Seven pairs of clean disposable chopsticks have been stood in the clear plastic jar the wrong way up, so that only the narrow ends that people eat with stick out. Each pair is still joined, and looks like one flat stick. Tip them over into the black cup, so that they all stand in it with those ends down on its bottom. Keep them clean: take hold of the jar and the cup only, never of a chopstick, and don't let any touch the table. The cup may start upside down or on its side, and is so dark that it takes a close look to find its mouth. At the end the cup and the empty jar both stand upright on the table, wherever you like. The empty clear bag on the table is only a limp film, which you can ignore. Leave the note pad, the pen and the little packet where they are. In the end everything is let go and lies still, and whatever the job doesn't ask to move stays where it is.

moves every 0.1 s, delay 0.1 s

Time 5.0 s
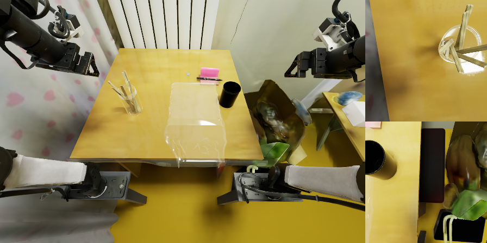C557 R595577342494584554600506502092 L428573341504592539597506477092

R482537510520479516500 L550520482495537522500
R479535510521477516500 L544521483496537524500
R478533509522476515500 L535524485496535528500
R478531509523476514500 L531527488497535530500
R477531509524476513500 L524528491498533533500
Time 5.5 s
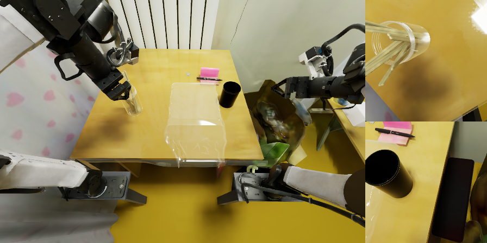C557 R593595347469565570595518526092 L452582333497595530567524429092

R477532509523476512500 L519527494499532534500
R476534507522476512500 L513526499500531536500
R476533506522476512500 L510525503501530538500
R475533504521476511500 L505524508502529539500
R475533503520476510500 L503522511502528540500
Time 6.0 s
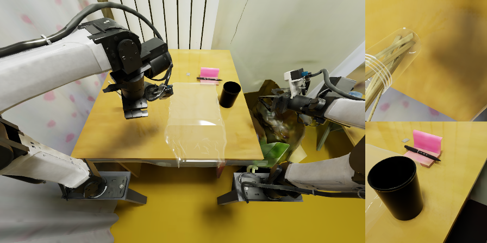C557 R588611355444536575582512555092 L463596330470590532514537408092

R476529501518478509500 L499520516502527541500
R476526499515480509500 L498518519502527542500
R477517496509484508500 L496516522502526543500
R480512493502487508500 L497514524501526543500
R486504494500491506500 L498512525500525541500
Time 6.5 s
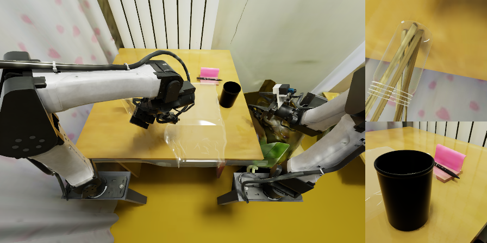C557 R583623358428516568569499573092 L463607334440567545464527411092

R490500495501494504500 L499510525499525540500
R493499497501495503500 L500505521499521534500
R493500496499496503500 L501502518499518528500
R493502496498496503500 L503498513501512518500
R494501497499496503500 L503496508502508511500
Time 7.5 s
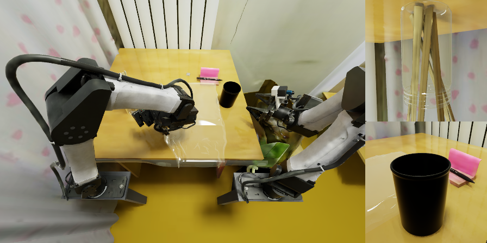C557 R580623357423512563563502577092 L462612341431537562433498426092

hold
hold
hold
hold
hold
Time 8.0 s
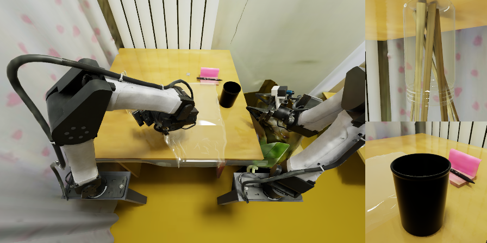C557 R580623357423512563563502577092 L463612342431535563432497427092

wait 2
R496504502 L495502503
R492507505 L491504506
R482516510497501501500 L480505514
R476522515495502502500 L469504522
R470525522492504503500 L460502529
R468524527491505503500 L458500531498500504500
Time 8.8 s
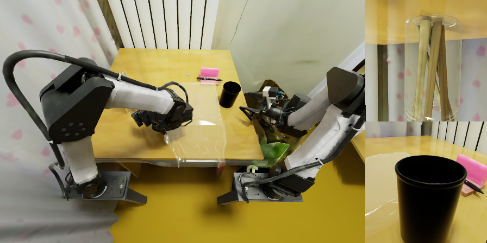C557 R572626360420509560559495580092 L458619347432537564432502427092

R472517532493507502500 L461500528496502506500
R478510536496508501500 L464500523493502508500
R486505532497508500500 L472498516492503509500
R491503527498507500500 L479496512493502507500
R498502520499507500500 L486494507495502505500
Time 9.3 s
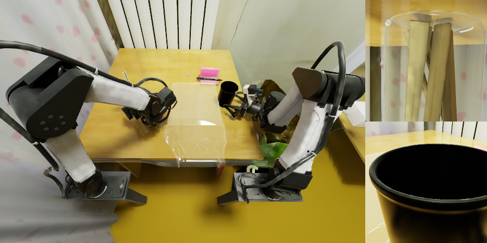C557 R558632368420512559559501581092 L445624358432536564432501427092

R501502515499506500500 L490492505498501502500
R504501511500505500500 L493491503
R504499510501505499500 L494490502
R504499509501504499500 L495490502
R504498509501504499500 L495490503502498497500
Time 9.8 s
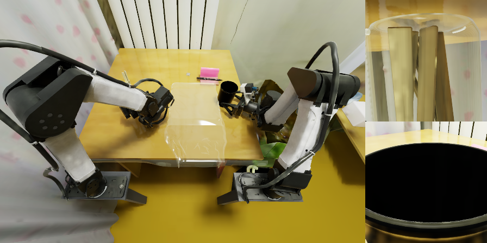C557 R557633371421512560561503579092 L443624359432536564430493429092

R505498508501503499500 L497492502502499497500
R505498508501503499500 L499496502
R504499506
R503500504
R502500502
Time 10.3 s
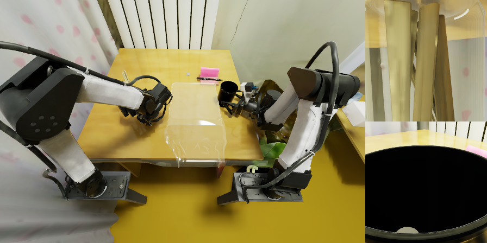C557 R557633372422512562562502578092 L442622359432536564431496428092

R501500501
R501499501
hold
hold
hold
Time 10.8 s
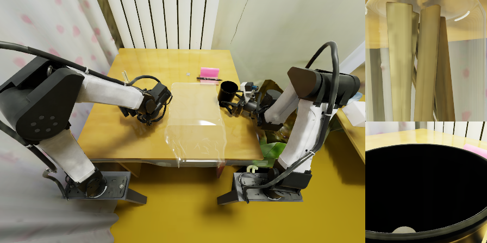C557 R557633373423513562563502578092 L442622359432537564431497428092

hold
R500499500500500500495 L500500500500499500495
R501499500500500500495 L500500500500500500495
R501499500501500500490 L500500500500500500490
R500498500501500500490 L500500500500500500490
R500498500501500500490 L500500500500500500490
R500498500501500500490 L500500500500500500490
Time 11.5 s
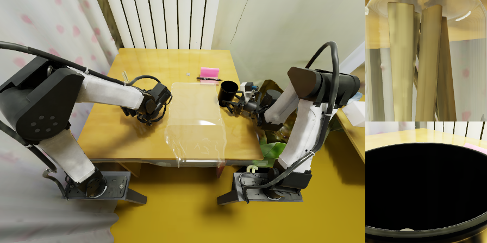C557 R557633373423513562563503578078 L442622359432537563431496428078

R500498500501500500490 L500500500500500500490
R500499500501500500495 L500500500500500500495
R500499500501500500495 L500500500500500500495
R500498500500500500495 L501496500501499498495
R500498500500500500505 L501492501502498496505
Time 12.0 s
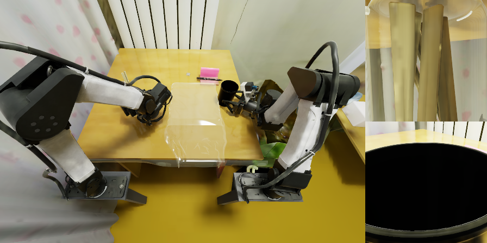C557 R557633373423512563563502578076 L442622359432537563431496428077

R499495499 L503485503507495489500
R499492499 L505479505512492482500
R498488498498500500500 L507477508518488474500
R498485497 L508478509522484469500
R497484496497501499500 L509482508522482466500
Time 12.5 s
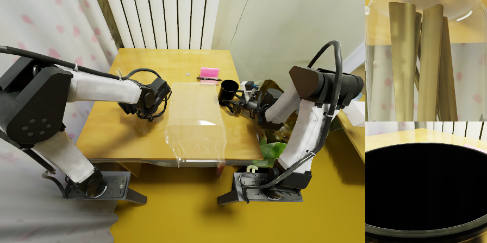C557 R558631373423513563563503577076 L443618359433543560437511423077

R495487494495501498500 L510485508523481464500
R493488493494500497500 L511486509523479463500
R491487493495499496500 L511486509523478464500
R490488492495499496500 L512487510523477464500
R490488492496499495500 L512489510522476464500
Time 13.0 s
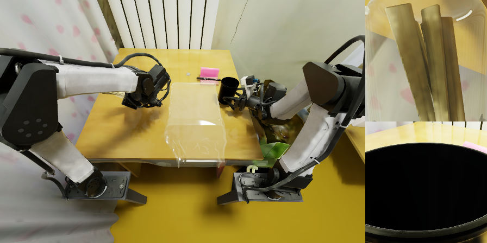C557 R557627372424522562565511575076 L445613362438555556470549418077

R490489492496499494500 L512490510520475464500
R490489492496499494500 L513491511520474465500
R490489494496499494500 L514493511519474466500
R489488495496498493500 L514497511517473466500
R490487497497498493500 L514500511515472467500
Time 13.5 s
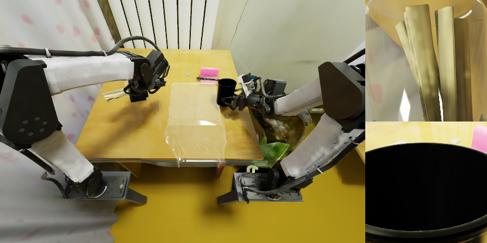C557 R553626367426535557566519573076 L448608365446566553519571432077

R490484499499497493500 L514503511514471467500
R490485498499497493500 L515504511514471468500
R489486498498497492500 L515504511513470468500
R488486497498496492500 L515504511512469469500
R488486498498496492500 L515504511511469469500
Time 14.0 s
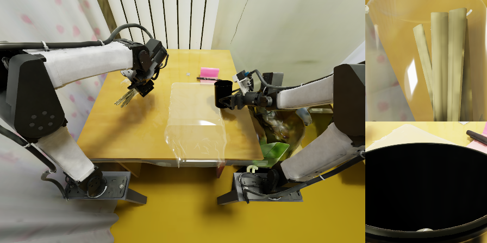C557 R550625364429549551566523571076 L452607368456576548565564459077

R489486498498496492500 L515504511510468469500
R489487498498496492500 L515504511509468470500
R489487498498495492500 L515505512509467470500
R489487497498495492500 L516506511508467470500
R488487497498494491500 L515506511506466471500
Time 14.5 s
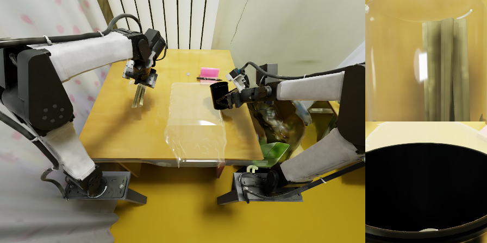C557 R547624361433562541566525571076 L455607372468584544593537498077

R488487497498494491500 L515505511505465471500
R488487498499494491500 L516506512505465471500
R489489497498494492500 L516506511504465472500
R489491496497494491500 L515507510503465472500
R488492496496493491500 L515507510502464473500
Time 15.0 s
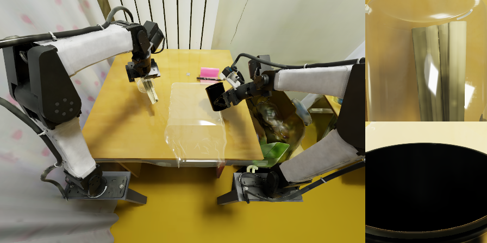C557 R543622358440573531565524572076 L459607375480590540592503539077

R488495496496493491500 L515507511503467472500
R488499496495493491500 L516508511505469472500
R489502495494493490500 L517508512511476472500
R489501495494492490500 L515511508514482473500
R489500495494492490500 L512508502519488474500
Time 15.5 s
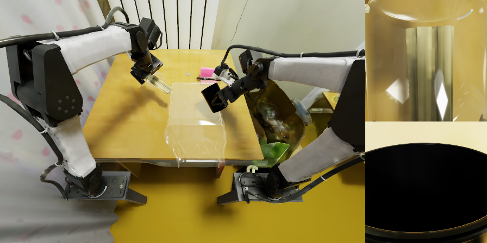C557 R540621355448583519563522574076 L465610381497588547566466567077

R488500495494491490500 L511500502523491474500
R488502495494491490500 L510499501524493475500
R489502494494491490500 L510503501523494476500
R489502494494491490500 L509509500522495478500
R489502494494491490500 L510511500522496478500
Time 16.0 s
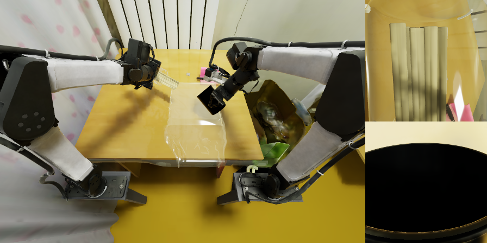C557 R536620352459591505559522577076 L470609387517557580538421548077

R488502496495491491500 L513511498520497480500
R487503497495491491500 L515514497517498482500
R483503502496492493500 L519525492509498488500
R480504506496494495500 L523528487504499492500
R478504510497496497500 L525520484501499496500
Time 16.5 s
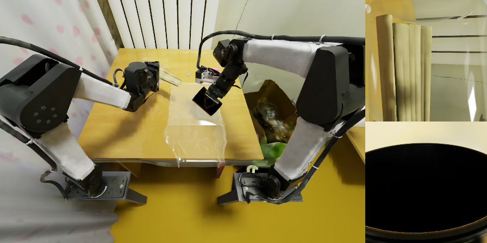C557 R531620351471595496554521581076 L474608388524520595512402518077

R477504511498498498500 L524514483
R480504509 L519512485
R484503506 L514510488
R491503501 L508510492
R495503499 L505510495
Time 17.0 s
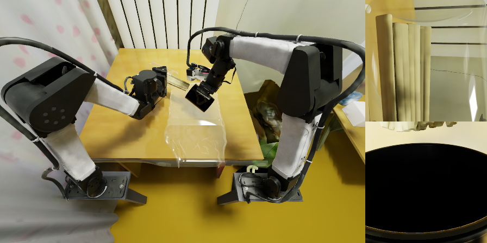C557 R524621356473596495553519583076 L482610384525518595509402516077

R496503496497499500500 L504510496
R496503496497499500500 L505510496
R496504496497499500500 L505510496
R496503497 L505510496
R496503497 L504510496
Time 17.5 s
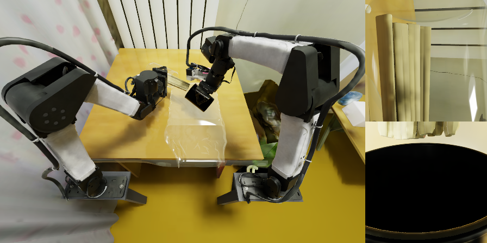C557 R524621356473596494553520583076 L482610383524518595509402516077

R496501498 L503508497
R497500498 L501504499
R498499499
hold
hold
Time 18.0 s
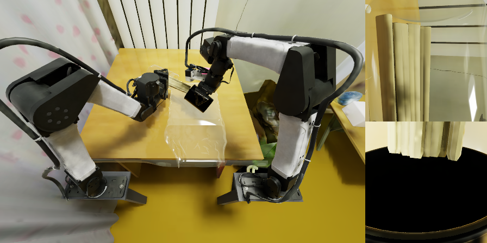C557 R523622356474596493552520583076 L483612382524520595510402518077

hold
hold
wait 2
R501499500 L502500498
R501498500 L504500497
R501496499 L510500492
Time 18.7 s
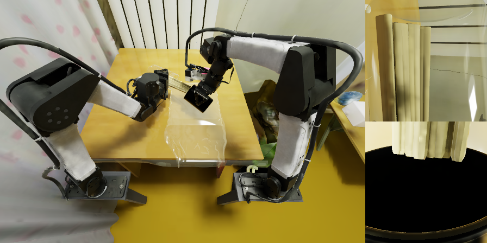C557 R523621356473596492552521583076 L483612382524520595510402518077

R502494499 L514499489
R502492500502500502500 L516497488501500501500
R502491501503500503500 L515495488501499503500
R501491504506501508500 L512489493504499508500
R500492506509501513500 L511482498508500512500
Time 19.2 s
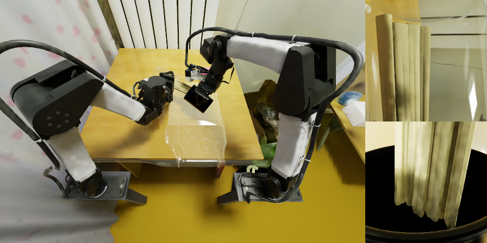C557 R523621356472596492552522583076 L489612378525519595512402517077

R501493504511501518500 L509472505512501518500
R502493505513502522500 L510463510516501522500
R501493505514501524500 L513457512518502524500
R499494503513500524500 L516457512519502526500
R498495503513499524500 L517461510519502528500
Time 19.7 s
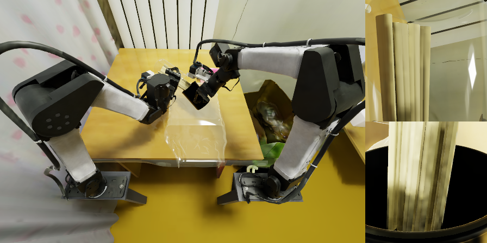C557 R520623361448585511549519585076 L493604379524512596533406503077

R497495503513499523500 L517464508518502528500
R496494503513500523500 L517468506518502529500
R496492504512500524500 L517468504519502528500
R496492504512500523500 L518469503519501528500
R496493505511500523500 L520471501519501529500
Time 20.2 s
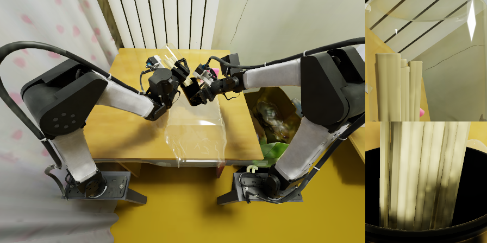C557 R516623368424559529543510590076 L498593381525498597560422483077

R496499504510500522500 L521473500520501528500
R497507504507499521500 L521475498520501528500
R499514503504499518500 L520477498519501527500
R500514504503500517500 L520475498518502526500
R504517501501501513500 L516468501515503521500
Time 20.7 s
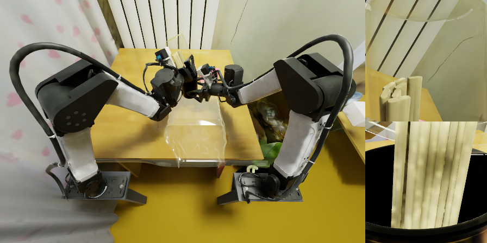C557 R511619374410522538539498592076 L503586381528485595581450468077

R507522498498501509500 L512462503513503516500
R511527495496502505500 L504455505509503511500
R514528494496502502500 L497446506507502507500
R515527493496503500500 L482438504506499508500
R515524494497503500500 L470432502506496511500
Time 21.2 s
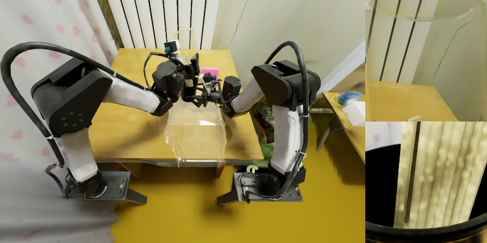C557 R511627373408512537537500593076 L506581382533488593589470464077

R513519495498503500500 L460444495503492521500
R513516496498503500500 L456456491501490529500
R511510497499503500500 L455470488500489537500
R511506498 L454482487499488542500
R510504499 L454493488497488546500
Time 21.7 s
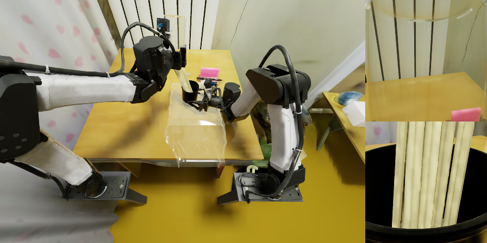C557 R512633372408512537537501593076 L493571380526506596596503474077

R510503499 L454499488495489548500
R510504499499503500500 L454499489495490548500
R509503499 L455496489495492548500
R507503500499502500516 L456494490495494547500
R504501500499501500516 L458491490494496547500
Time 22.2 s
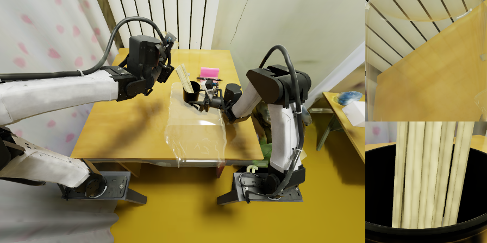C557 R514633372408512538538501592079 L478582373504534594577559475077

R504502500499501499510 L459491491493498546500
R504501499 L461491492492499546500
R507500497 L462494492491500546500
R510498495 L463496493489501545500
R517495492 L465500494487502545500
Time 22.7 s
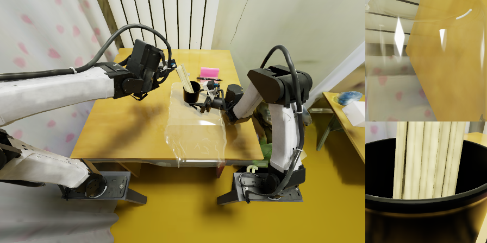C557 R516635371409513539540503592091 L465590367479548585527587458077

R522489490 L466505495485503546500
R529479487504499500500 L469510496483504546500
R532470486506498501500 L470514495481505546500
R533462485506497501500 L471517495479506546500
R531459483506497500500 L471520494477506546500
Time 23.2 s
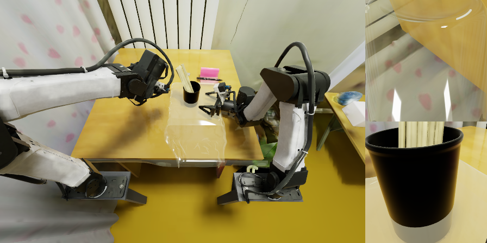C557 R529633367410515541542507590091 L455599363457549576473573437077

R523460485506496500500 L471526493475506547500
R515463488507496500500 L472530492474506547500
R507475491505496500500 L474532493475506544500
R502484493504497500500 L476532494476506540500
R500490495503497499500 L480528495481504531500
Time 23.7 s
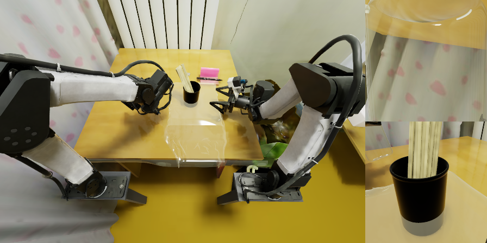C557 R538622363409513540541505591091 L447613360438543566437524426077

R499492496503498499500 L483523497487503523500
R499490498504498499500 L488514499493501514500
R499490499504499499500 L489507499496500509500
R499491499504499499500 L491503499498499505500
R499492499504499500500 L492503499498499504500
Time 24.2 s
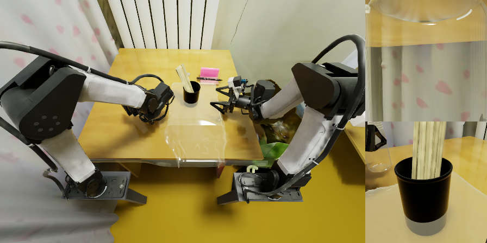C557 R538621362409513539540504592091 L445622359432537564431500427077

R500497499 L492503499498498503500
L492503499498498503500
L492502499498498502500
L493502499497499502500
L494502499498499502500
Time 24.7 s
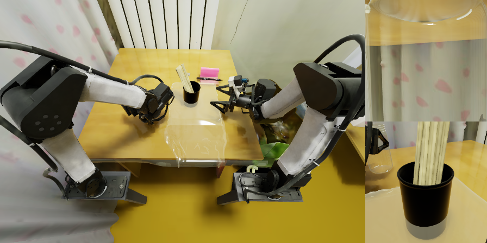C557 R537619362409512539539502592091 L444622360432536563432499427077

L496502498
L498502498
L498502498
L498502499
L499502499
L499502499
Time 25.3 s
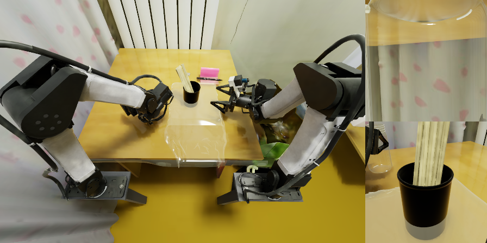C557 R537619362409512539539501592091 L443622360431535563432498426077

hold
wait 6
L501501500499500499514
L501501500499500499514
L501499501500500499509
L502494503
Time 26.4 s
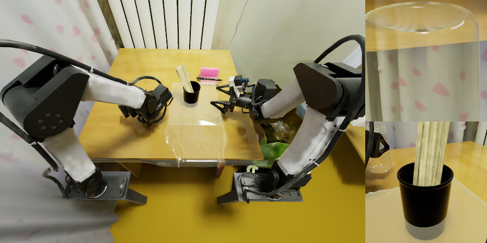C557 R538619362409512539539501592091 L442624359430538561432495427090

L502493503
L501493503
L503492501
L505491499
L510489496503500499500
L516486495505500498500
L524481491507500497500
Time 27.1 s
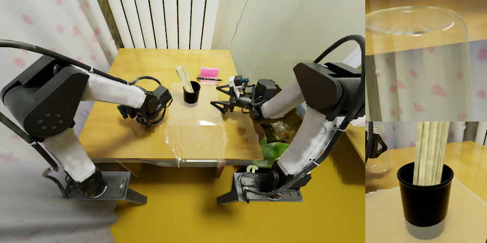C557 R538619362409512539539502592091 L441624356429538559433490426090

L530477488508500496500
L534472486509500494500
L535470485510499493500
L530472488511498492500
L526477492511498491500
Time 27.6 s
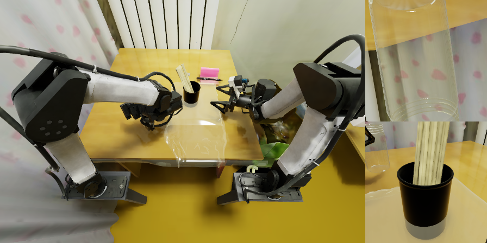C557 R538619362409512539539502592091 L450613349429536560432486428090

L518487496509498492500
L513493499507499493500
L510498500505499495500
L509499500503500497500
L509499501502501497500
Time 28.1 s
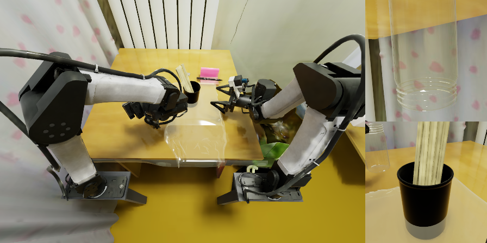C557 R538619362409512539539502592091 L454609347429535561434494425090

L508499501502501497500
L508499500502501497500
L507499501
L505500501
L502500501
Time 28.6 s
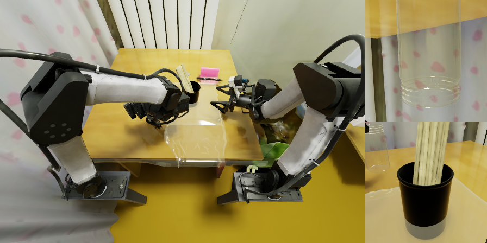C557 R538619362409512539539502592091 L455608347430536562433496426090

hold
hold
hold
hold
hold
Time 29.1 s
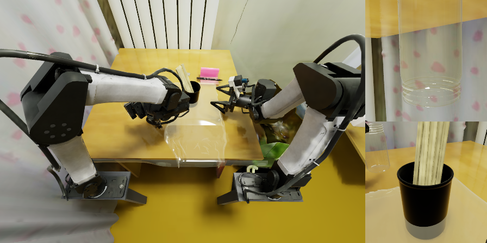C557 R538619362409512539539502592091 L455608347430536562433497426090

hold
hold
hold
hold
hold
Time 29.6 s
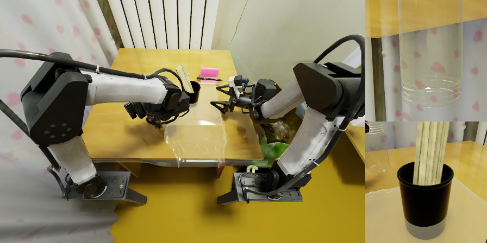C557 R538619362409512539539502592091 L456608347430536562433497426090

hold
hold
hold
hold
hold
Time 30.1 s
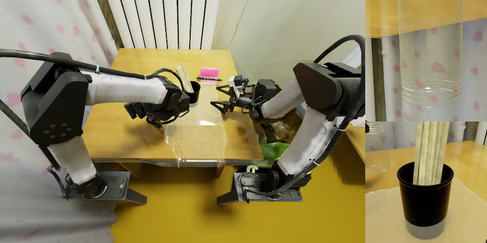C557 R538619362409512539539502592091 L456608347430536562433497426090

done
